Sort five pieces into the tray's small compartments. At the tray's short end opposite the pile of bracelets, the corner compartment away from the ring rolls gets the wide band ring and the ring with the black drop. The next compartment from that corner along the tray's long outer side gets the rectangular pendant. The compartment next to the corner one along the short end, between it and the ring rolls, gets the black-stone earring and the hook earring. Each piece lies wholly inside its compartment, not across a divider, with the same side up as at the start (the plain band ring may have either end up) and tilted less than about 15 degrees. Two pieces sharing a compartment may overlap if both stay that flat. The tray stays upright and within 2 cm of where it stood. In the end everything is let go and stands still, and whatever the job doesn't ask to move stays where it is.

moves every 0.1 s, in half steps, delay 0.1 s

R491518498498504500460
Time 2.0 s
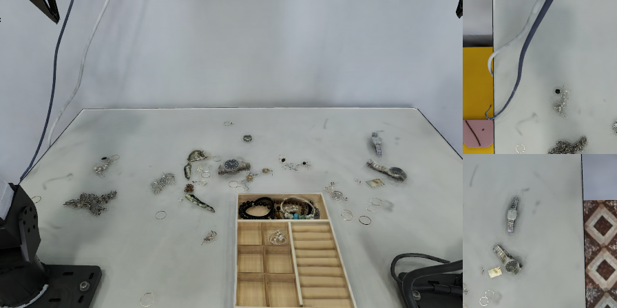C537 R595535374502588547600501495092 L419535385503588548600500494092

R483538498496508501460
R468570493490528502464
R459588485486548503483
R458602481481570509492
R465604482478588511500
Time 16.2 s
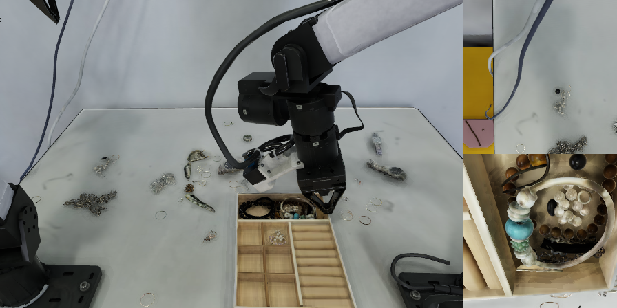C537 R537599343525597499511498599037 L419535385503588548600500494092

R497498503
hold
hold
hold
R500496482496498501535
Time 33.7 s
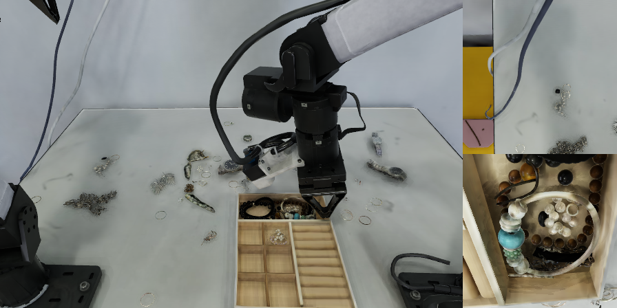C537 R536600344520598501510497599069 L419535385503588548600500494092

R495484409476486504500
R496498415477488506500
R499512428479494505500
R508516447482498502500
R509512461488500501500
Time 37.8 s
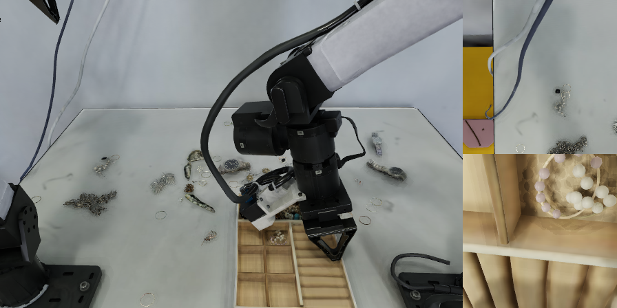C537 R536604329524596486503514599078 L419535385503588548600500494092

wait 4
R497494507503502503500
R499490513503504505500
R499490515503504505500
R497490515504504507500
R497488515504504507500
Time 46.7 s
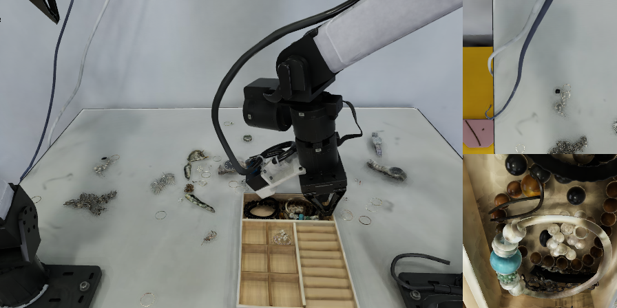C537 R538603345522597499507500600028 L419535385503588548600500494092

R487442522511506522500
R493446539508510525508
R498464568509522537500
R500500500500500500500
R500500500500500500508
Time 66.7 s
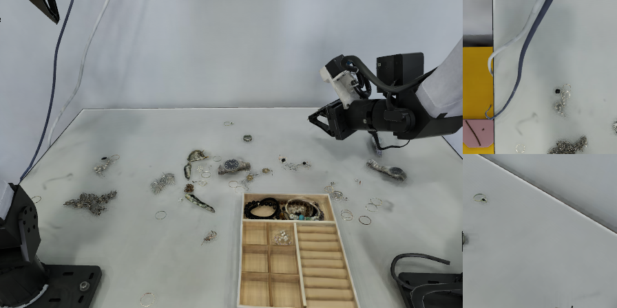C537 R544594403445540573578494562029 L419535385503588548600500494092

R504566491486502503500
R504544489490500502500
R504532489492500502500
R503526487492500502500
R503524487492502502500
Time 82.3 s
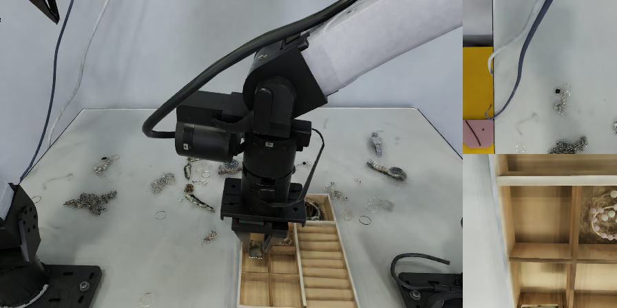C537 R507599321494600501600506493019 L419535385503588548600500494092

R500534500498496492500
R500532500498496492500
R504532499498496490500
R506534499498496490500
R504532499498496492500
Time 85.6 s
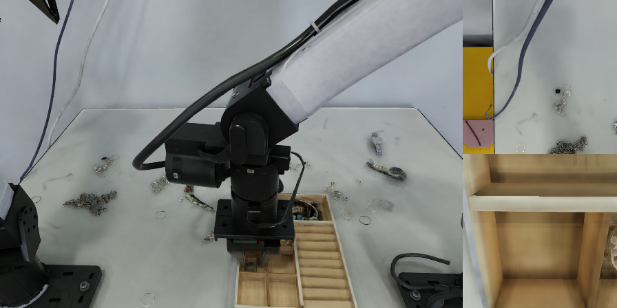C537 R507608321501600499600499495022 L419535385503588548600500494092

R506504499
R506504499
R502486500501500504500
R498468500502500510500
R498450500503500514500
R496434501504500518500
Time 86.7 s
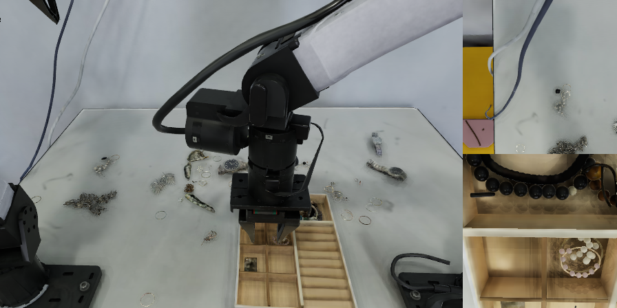C537 R512601329500600499600500495032 L419535385503588548600500494092

R521466647504454507500
R525478648503450503500
R529484649502448501500
R528482652505448503500
R528482652505450503500
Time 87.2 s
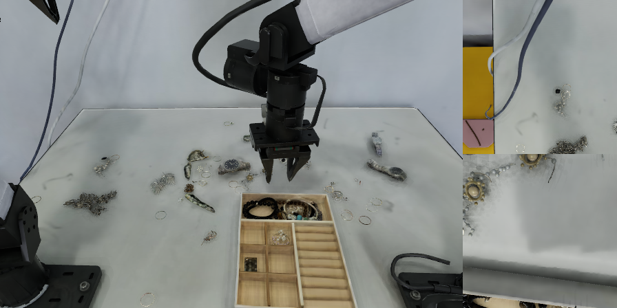C537 R520598360500600499599500514033 L419535385503588548600500494092

R527490638507456503500
R525500624507464503500
R515512579507474503500
R505518546507482503500
R498506525505488503500
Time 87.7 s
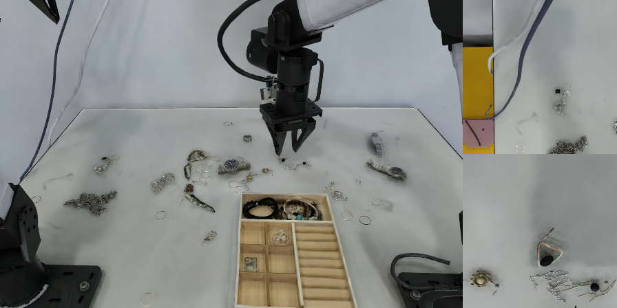C537 R527601382500600499595500532033 L419535385503588548600500494092

R499500515502494501500
R498496511
R499494513
R499494513
R499492513
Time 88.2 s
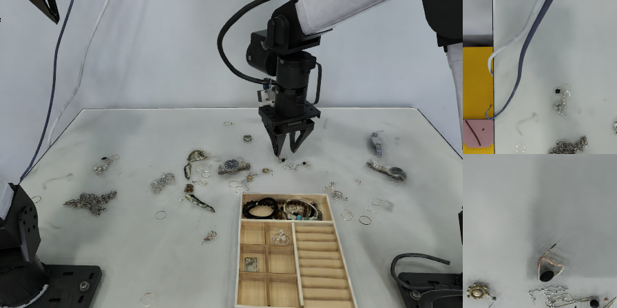C537 R526603383500600500593500536033 L419535385503588548600500494092

R499492513
R499490513
R498492511
R499494506
R499498502
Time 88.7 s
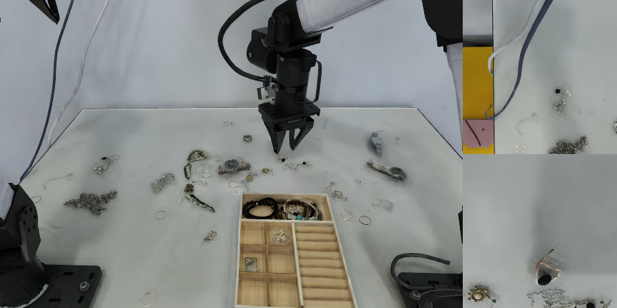C537 R526602384499600501593501536033 L419535385503588548600500494092

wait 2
R501512506
R505524511
R505532513
R504534509498498499500
R505532503
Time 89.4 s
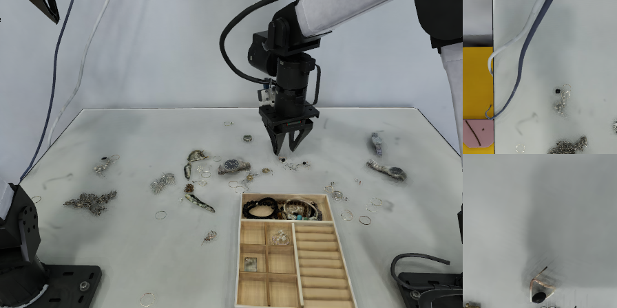C537 R526605386499600501593501536033 L419535385503588548600500494092

R502530500497498497500
R502526500
R501524498497500497500
R501516498
R501510496
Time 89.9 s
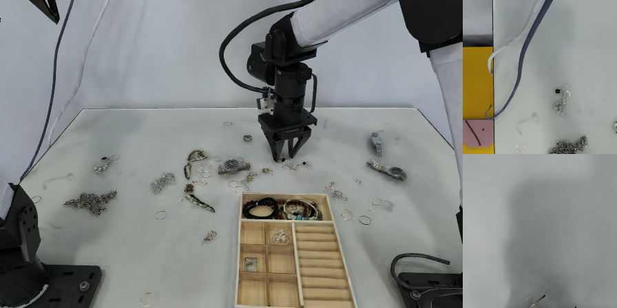C537 R527610387500600499593500536033 L419535385503588548600500494092

R501506498
R501506498
R501506498
R501506498
R501506498
R501506498
R501506498
R501506498
R501506498
R501506498
R501506498
R501504498500500500495
R502502500500500500495
R501502498498500500495
R501502494498500500495
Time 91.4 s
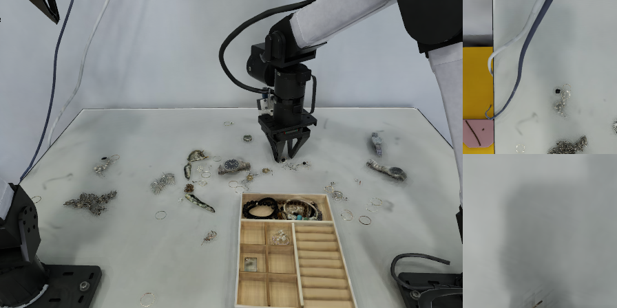C537 R527610387501600500593499536028 L419535385503588548600500494092

R501502494498500500495
R500502492496500501495
R502502491496500501495
R500502492496500501495
R500502492496500501495
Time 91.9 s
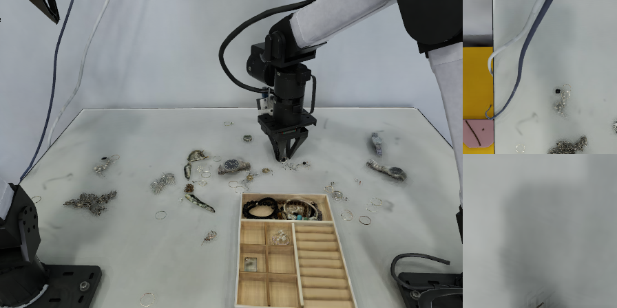C537 R527610388501600500593499536020 L419535385503588548600500494092

R500502492498500500495
R500502492
R503502493
R503502493
R501484496500500502495
R499464496505500505508
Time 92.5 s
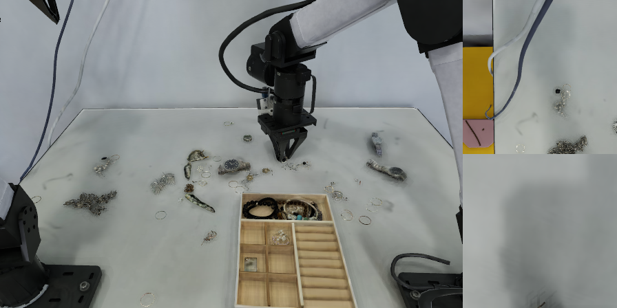C537 R527610388501600500593499536017 L419535385503588548600500494092

R500446498508500506500
R496430501511500510500
R491412488513494511500
R486402468513490509500
R481416422510478508500
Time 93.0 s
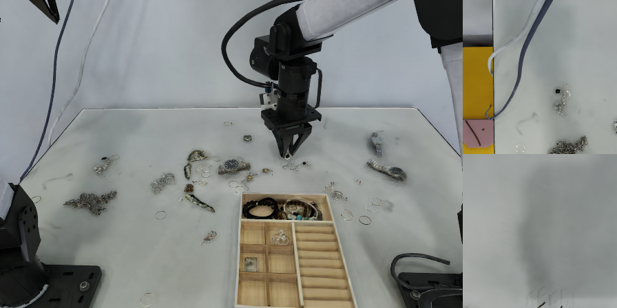C537 R528605385500600501593499537017 L419535385503588548600500494092

R473432385508466508500
R471448361506456509500
R473452360506452509500
R472460363507448511500
R470466365505446511500
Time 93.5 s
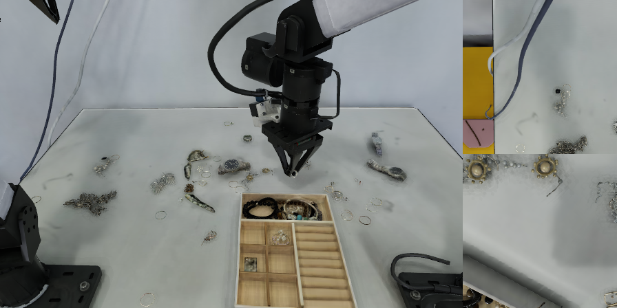C537 R526597358500600501581499559017 L419535385503588548600500494092

R472474363503446512500
R471478361503448512500
R472482357503452512500
R470486357501456512500
R473490369500470510500
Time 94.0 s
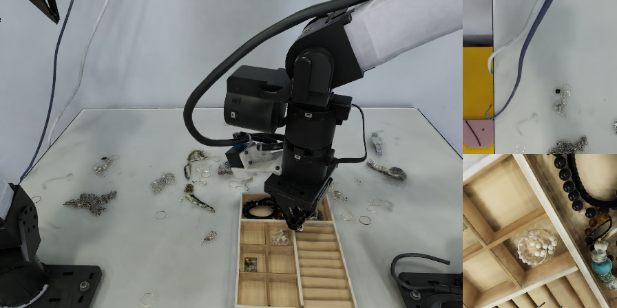C537 R522596327499600501552500586017 L419535385503588548600500494092

R474494383498480511500
R480500423498494511500
R484506457498504511500
R488500482500508508500
R489494490499506506500
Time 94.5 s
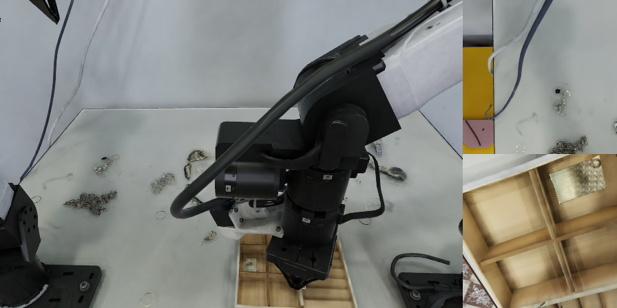C537 R520600309497600501539500592017 L419535385503588548600500494092

R488488495499502506500
R488488495499502506500
R488488495499500506500
R488488495499500506500
R489488496499500506500
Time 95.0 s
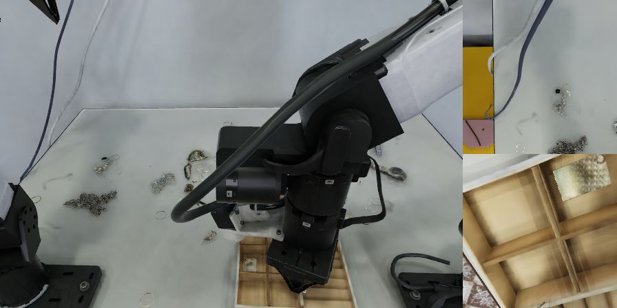C537 R520600308497600501541501591017 L419535385503588548600500494092

R489488496499500506500
R491490498499500506500
R491490498499500506500
R492490500
R494494501
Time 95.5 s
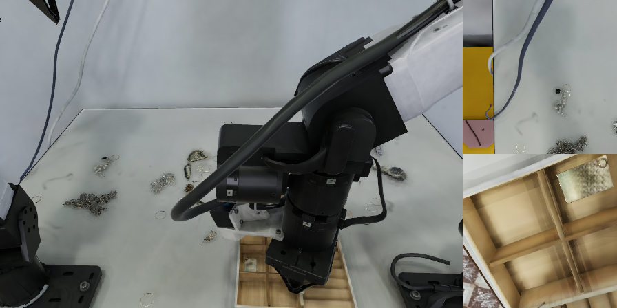C537 R519599308496600501541501591017 L419535385503588548600500494092

R496496501
R496496501
R496496501
R496496501
R496498501
R496498501
R496498501
R496498501
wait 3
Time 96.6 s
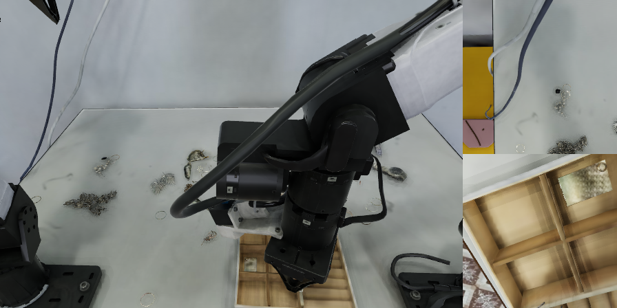C537 R519599308494600501541502591017 L419535385503588548600500494092

hold
R496510499500498498500
R492522500499498496500
R494528499499498494500
R500530498500496490500
R503528497500498490500
R504528499500498490500
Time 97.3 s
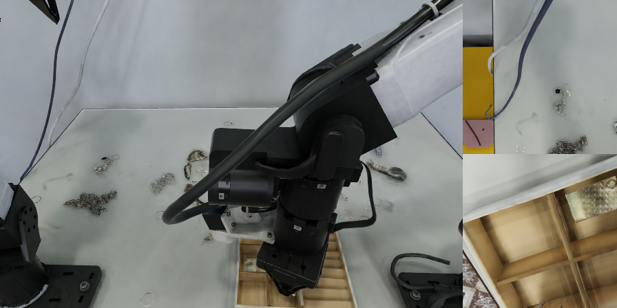C537 R517601308494600501540502592017 L419535385503588548600500494092

R504528499500498490500
R506528501500498490500
R506522501500498490500
R508516500500500492500
R506512499501500494500
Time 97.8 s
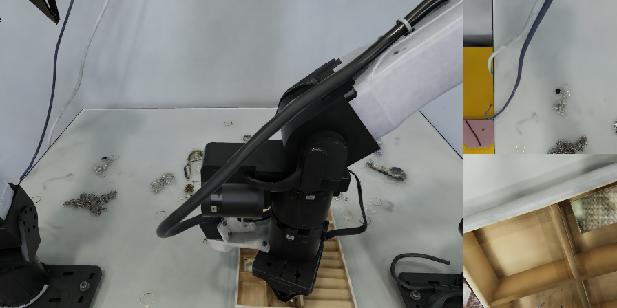C537 R516604308497600500540501592017 L419535385503588548600500494092

R506510501
R506510501
R506510501
R506508501
R504506501
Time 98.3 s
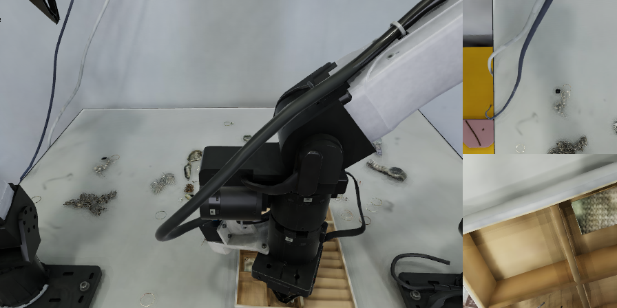C537 R517605308499600500540500592017 L419535385503588548600500494092

R504504499
R504502499
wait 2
R503506495500472498500
R502510489499444496500
R502512489499436496500
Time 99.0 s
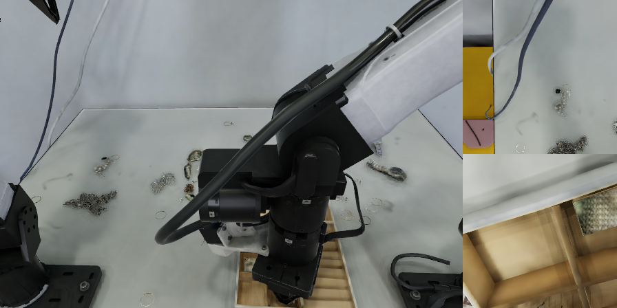C537 R517606308500600500536500593017 L419535385503588548600500494092

R500512490500438498500
R496506493500458500500
R499504494500474500500
R499502496500486500500
R498500499500490502500
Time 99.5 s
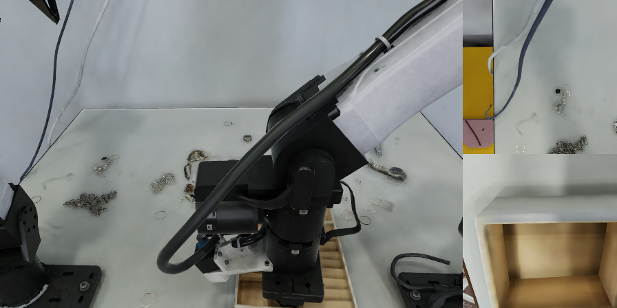C537 R517608306502600500509499600017 L419535385503588548600500494092

R498500499500494502500
hold
hold
hold
R500500500500498500514 L514512490500502500495
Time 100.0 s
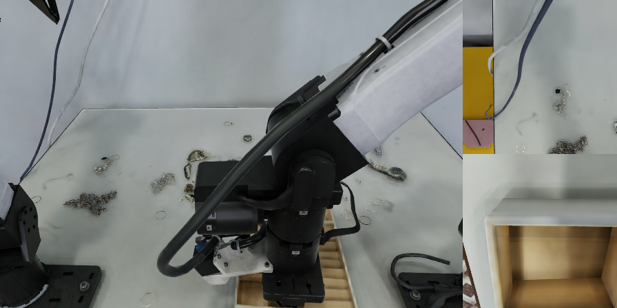C537 R517608306502600500507500600017 L419535385503588548600500494092

L530524480498502500495
R498484499499500506496 L562552457494508499495
R496468499498500511495 L580568440490512500495
R498452499500500516500 L594580428486516501495
R500442500500500518500 L594584428482518504495
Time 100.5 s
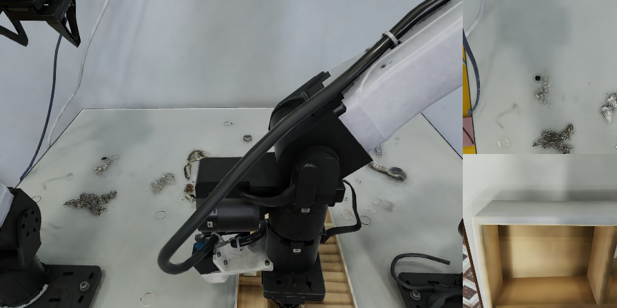C537 R516606306498600501506499600023 L431544378508590543599499483083

R515438519499508515500 L594588428481518505495
R530440540499516506500 L591588431479518507495
R547442575499532506500 L589588432479520507495
R555442602500546508500 L589588432480520509495
R562444613503558512500 L591588431480520509495
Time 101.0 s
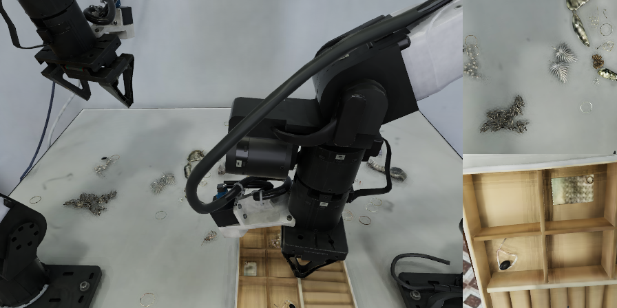C537 R522594314492600502517500599024 L454563362514595526591498460074

R569450609502564510500 L591592431478520511495
R570456605504568507500 L591596431477520514495
R570456605504572507500 L592596429479520515495
R574454602506576509500 L594596426481518515495
R579450598509580510500 L593598422481516515495
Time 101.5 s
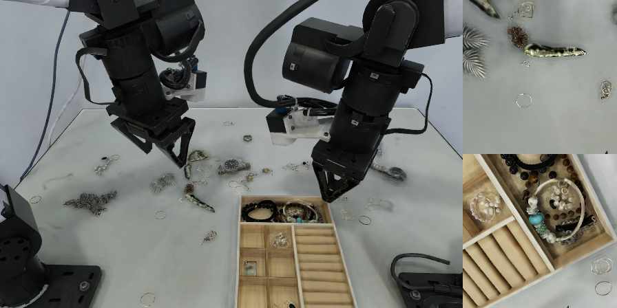C537 R536585337490599508559500580024 L476581348511599511579498439066

R591452589508580508500 L576596432485508514495
R598454584510580508500 L564592440488504511495
R605456578510578506500 L532576462492498508495
R610458575511576504500 L507562478494494508495
R617458575511572502500 L491538490496494507495
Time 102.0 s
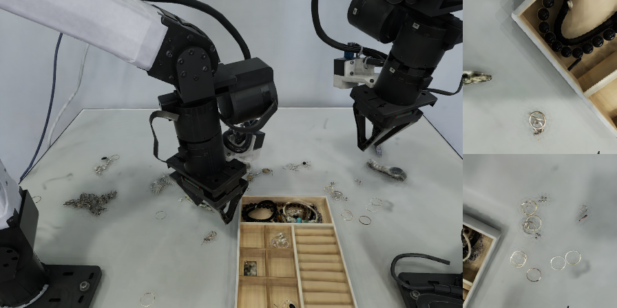C537 R555578355492598518592501538024 L492598338507600503573497432057

R623458576508568500500 L491522490497496505495
R615462569506554499500 L494514491499496502495
R605468561503540497500 L494512491499496502495
R578476543501520498500 L492510492499498504495
R558482529500508498500 L492510494499498504495
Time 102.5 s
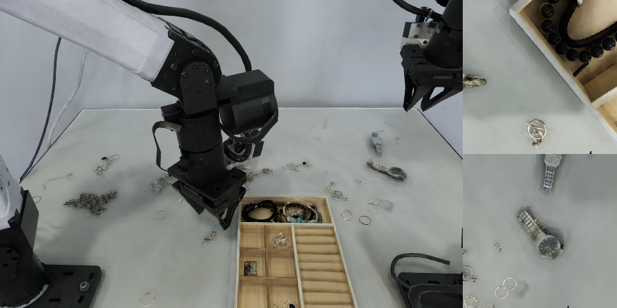C537 R578571371500597525600501498024 L491601337506600503574498433048

R532488513 L495508495499498502495
R516492506 L495506497499498502495
R506494501 L498504499499500502495
R506494501 L500504498500500500495
R506494501 L500502500500500500495
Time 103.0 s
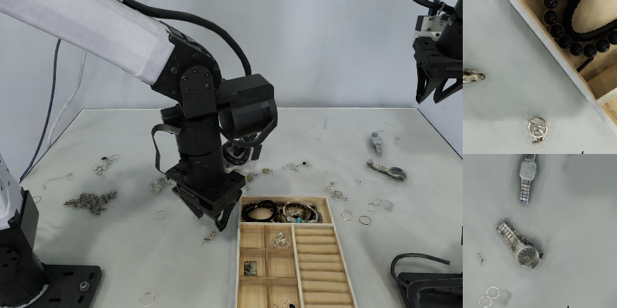C537 R583570374502597525600499498024 L491602336504600502575498434039

R506494499 L500500500500500500495
R504496499 L500498500500500500495
hold
hold
hold
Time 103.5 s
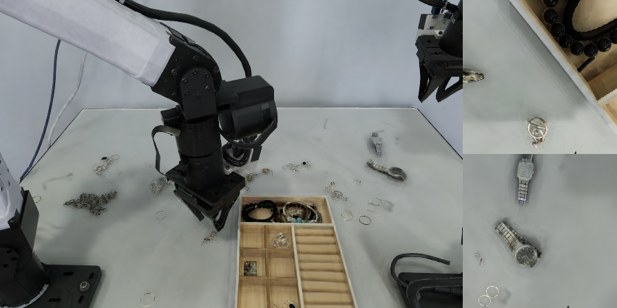C537 R584569374501597525600499497024 L491602336504600502575498434032

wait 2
L498510500498484500500
L498520499498466500500
L495520497498462500500
L491518498498466500500
L496512499498478500500
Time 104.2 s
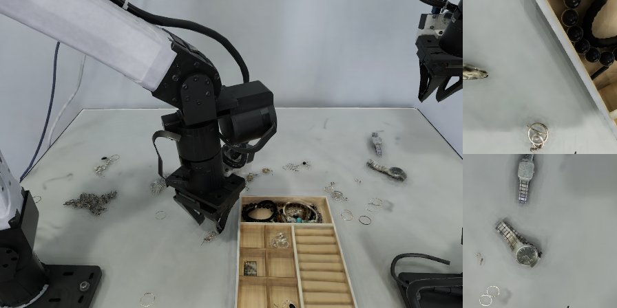C537 R584569373501597525600500496024 L490604336504600502583498444032

L498512499498486500500
L498508500500492500500
L498508500
L498506500
L498504500
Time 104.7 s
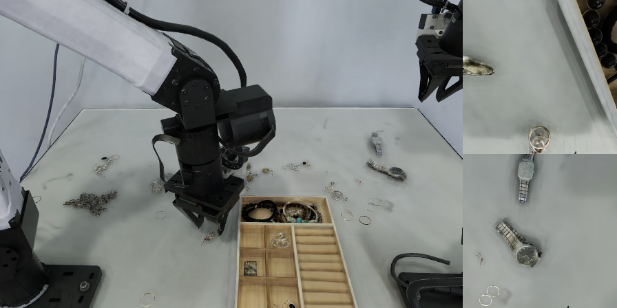C537 R584569373501597525600500496024 L490605336504600502587497450032

L498504500
L498504500
L498504500
hold
hold
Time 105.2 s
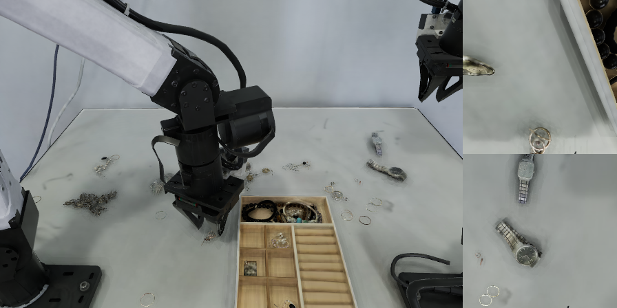C537 R584569373501597525600500496024 L490605336504600502587497451032

L500508500499500502500
L500512500497500505500
L500520500497500505500
L502520501499500504500
L502520501499500504500
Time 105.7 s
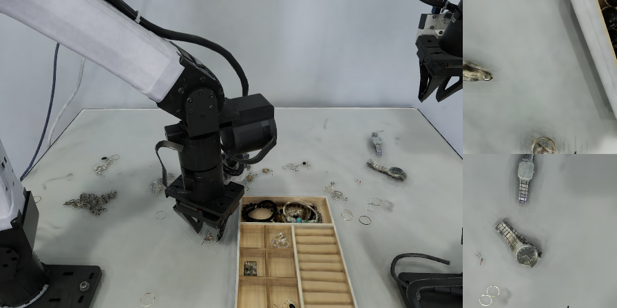C537 R584569373501597525600500496024 L490608336501600501587499451032

L500522500497500505500
L500514500
L500512500
L500512502
L500512502
L500512502
L500512502
L500512502
L500512502
L500512502
L500512502
L500512502
L500512502
L500512502
L502508501500500502495
L505504503500502500495
L502504501500500500495
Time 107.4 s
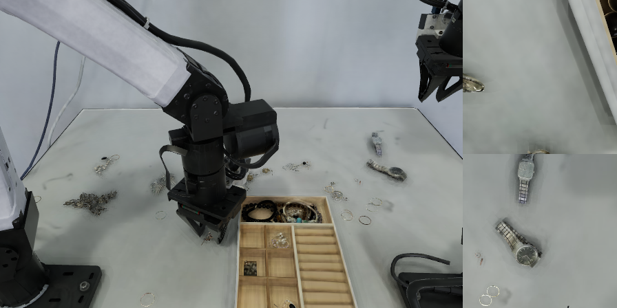C537 R584569373501597525600500496024 L490610336500600500587500451028

L502504501500500500495
L502504501500500500495
L502504501500500500495
L500504502500502500495
L500504500500502500495
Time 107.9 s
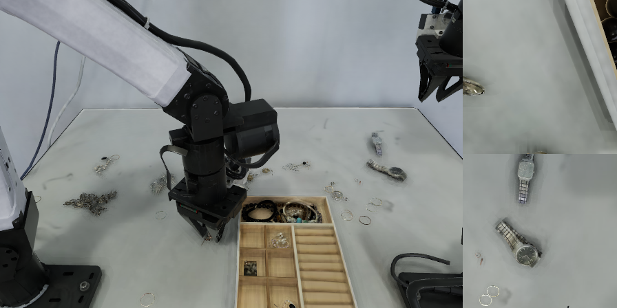C537 R584569373501597525600500496024 L490610336501600501587500451020

L500504500498500500495
L500504500498500500495
L500504500498502500495
hold
hold
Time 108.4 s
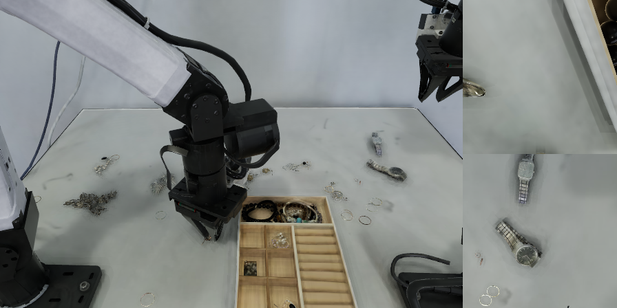C537 R584569373501597525600500496024 L490610336501600501587500451014

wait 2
L502488500499502496495
L506470499502502491508
L506454499503502487500
L504436499506500482500
L511424495506518484500
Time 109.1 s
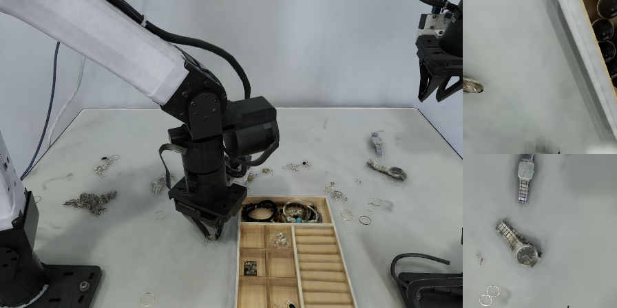C537 R584569373501597525600500496024 L491608336503600501587498451014

L516422490504536491500
L543436471505570495500
L570442459504598491500
L574458449504618493500
L566472449504626499500
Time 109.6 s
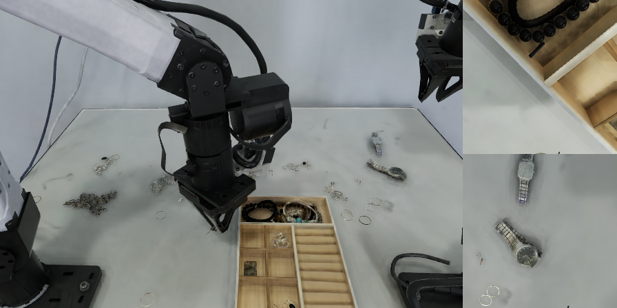C537 R584569373501597525600500496024 L495599330505600500565497424014

L564476450506630499500
L566474449507634496500
L566474447507634494500
L568474447507634494500
L567478451507620494500
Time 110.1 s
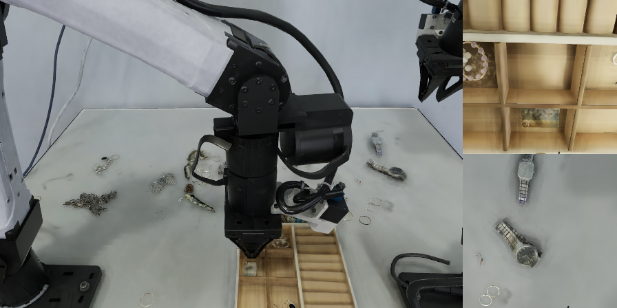C537 R584569373501597525600500496024 L507598318501600498490498400014

L565482452506606492500
L546492469506574492500
L531500482506546492500
L520494497505524495500
L517488502504514493500
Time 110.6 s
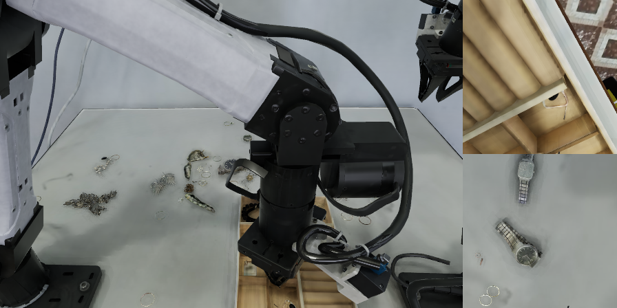C537 R584569373501597525600500496024 L515600310500600498442499418014

L515482503504510493500
L515480503504506493500
L513480501504504493500
L513480501504504493500
L513480501503504493500
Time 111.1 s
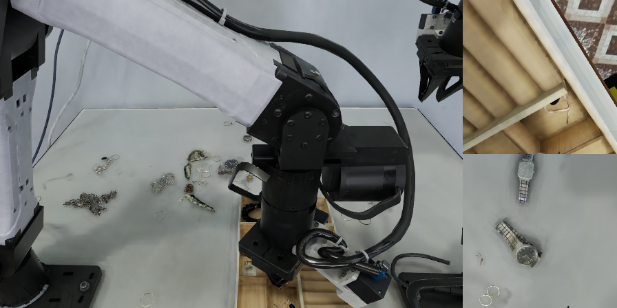C537 R584569373501597525600500496024 L515601310500600499439500420014

L513482501501502494500
L508484500
L502488500
L500490500
L500492500
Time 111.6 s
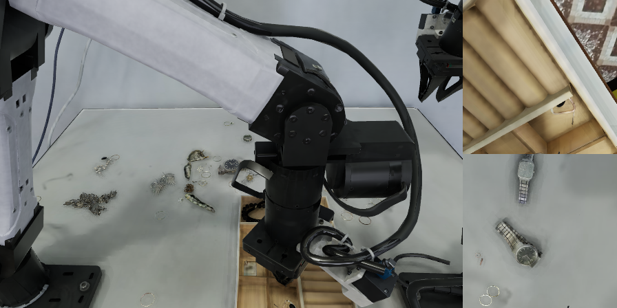C537 R584569373501597525600500496024 L517600310502600500438501421014

L502492500
L500492500
L500496500
hold
hold
hold
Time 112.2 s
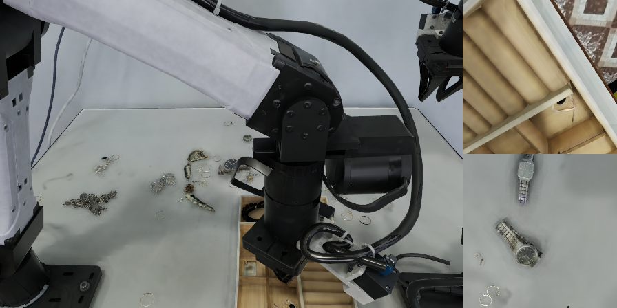C537 R584569373501597525600500496024 L517599310503600500438502421014

L498512492501500504500
L496524482500500508500
L495530481500500510500
L494536483500498510500
L494542491501496512500
L491544496501496514500
L491546498501496514500
